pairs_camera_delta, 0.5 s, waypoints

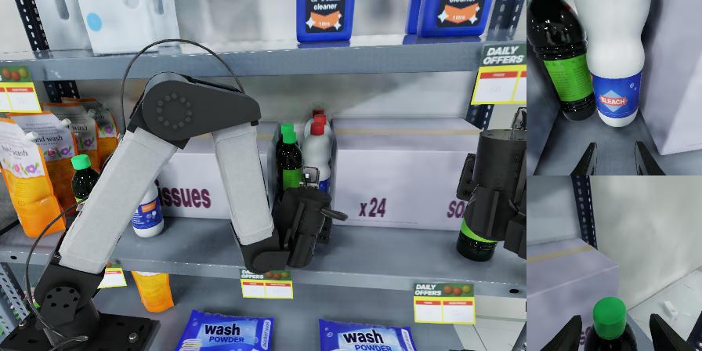R 398 -7 490, 65 -31 69, 76 27 -59, 62. L 102 73 662, 27 -27 92, 96 12 -25, 35. Camera 410, -4 -90 -43

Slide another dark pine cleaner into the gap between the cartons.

R: position x=+9 y=-1 z=+23 rotation rx=-2.7 ry=-1.7 rz=-2.2 grip=-14 | L: position x=-57 y=-20 z=-56 rotation rx=-7.1 ry=+8.2 rz=+5.0 grip=+1
